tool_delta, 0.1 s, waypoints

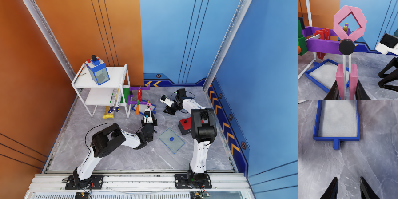R 122 811 584, -55 77 32, 50 -1 87, 35. L 1 750 516, 5 -1 100, 99 -13 -5, 24. Camera 879, 0 76 64, 100 1 0

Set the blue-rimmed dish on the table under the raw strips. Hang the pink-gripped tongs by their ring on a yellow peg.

R500499500500500502501 L499495511500500501476
